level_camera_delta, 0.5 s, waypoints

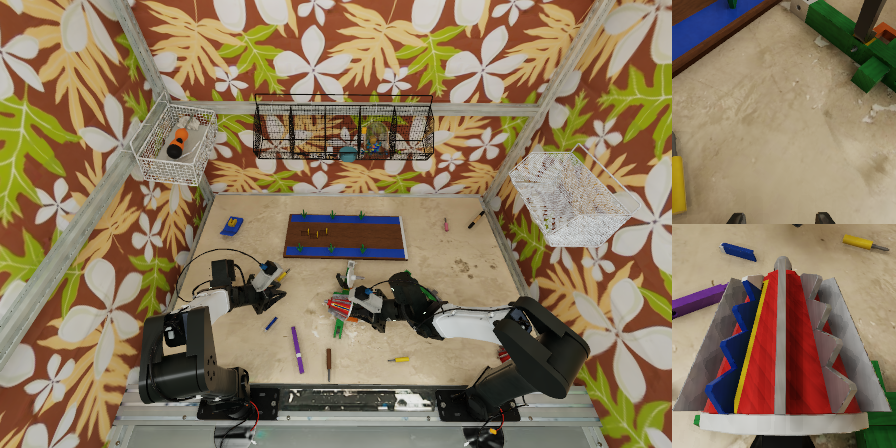R 58 804 328, -85 51 16, 19 1 98, 13. L -164 813 399, 71 57 42, 57 -11 -81, 34. Camera 874, 1 78 63, 100 -1 0

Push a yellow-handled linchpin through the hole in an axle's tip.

R498500502501500500487 L466506532513474504501
